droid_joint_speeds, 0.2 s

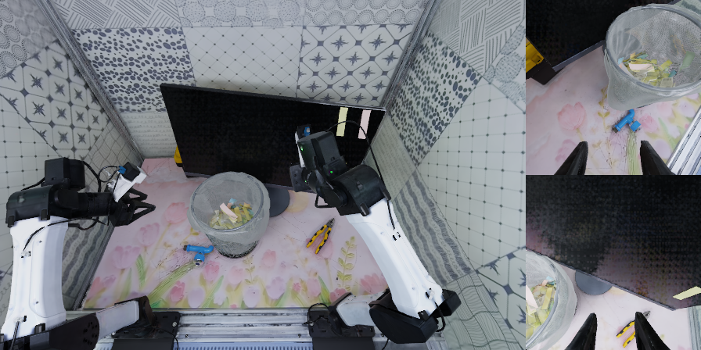R joints 31 78 108 -71 19 8, 310 -178 409, 77 11 -63, 21 -97 9, 34. L joints 12 69 92 -85 39 51, 248 255 344, 48 -55 -69, -75 -67 1, 45. Camera -103 -76 888, 63 1 -77, 0 -100 -2

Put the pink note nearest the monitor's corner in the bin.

[-0.42, -0.17, -0.08, 0.18, -0.05, -0.10, 0.61, 0.00, 0.00, 0.00, 0.00, 0.00, 0.00, 0.49]
